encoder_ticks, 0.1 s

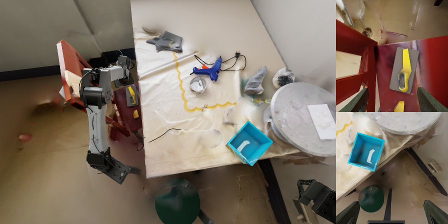R joints -12 76 98 -84 -6 -10, 271 -347 309, 47 1 -88, 1 -100 -1, 92. L joints 25 142 95 -24 -18 -22, 442 572 -78, 14 41 -90, 78 -61 -15, 70. Camera 94 32 801, 33 19 -92, 50 -86 0
1914,2916,3162,1088,1979,1930,92,2330,3664,3125,1770,1844,1792,70

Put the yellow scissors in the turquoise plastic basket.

1914,2916,3162,1088,1979,1930,92,2338,3735,3096,1881,1862,1763,68
